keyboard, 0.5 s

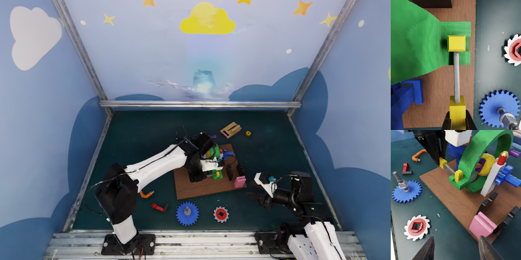R 235 729 302, -76 46 45, 50 -1 86, 49. L 35 756 368, 26 96 5, 19 0 -98, 14. Camera 879, 1 77 64, 100 -2 0

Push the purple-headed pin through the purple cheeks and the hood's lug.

L> d8 r1 w1 l1 x14
